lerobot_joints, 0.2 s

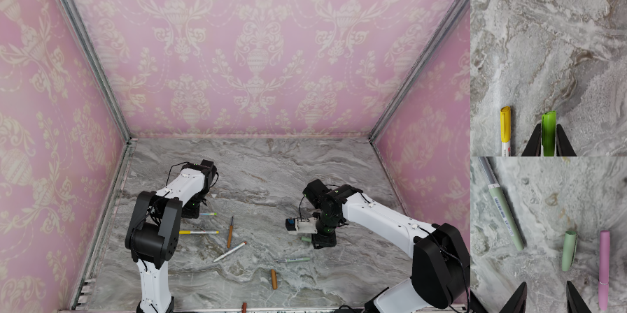R joints 28 92 62 -63 -3 -52, 221 -178 64, -8 2 -100, 98 -18 -8, 37. L joints -17 112 79 -64 -22 -107, 334 272 45, 0 40 -92, 100 0 0, 13. Camera -93 111 891, 63 -3 -78, -2 -100 2
{"right_j1.pos": 27.7, "right_j2.pos": 91.8, "right_j3.pos": 61.7, "right_j4.pos": -63.2, "right_j5.pos": -3.3, "right_j6.pos": -52.1, "right_grip.pos": 40, "left_j1.pos": -16.8, "left_j2.pos": 112.4, "left_j3.pos": 79.4, "left_j4.pos": -64.1, "left_j5.pos": -22.4, "left_j6.pos": -107.2, "left_grip.pos": 14}

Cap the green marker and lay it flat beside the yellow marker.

{"right_j1.pos": 26.6, "right_j2.pos": 92.4, "right_j3.pos": 62.1, "right_j4.pos": -59.5, "right_j5.pos": 0.3, "right_j6.pos": -51.1, "right_grip.pos": 41, "left_j1.pos": -16.6, "left_j2.pos": 112.4, "left_j3.pos": 79.5, "left_j4.pos": -63.8, "left_j5.pos": -22.6, "left_j6.pos": -107.0, "left_grip.pos": 7}
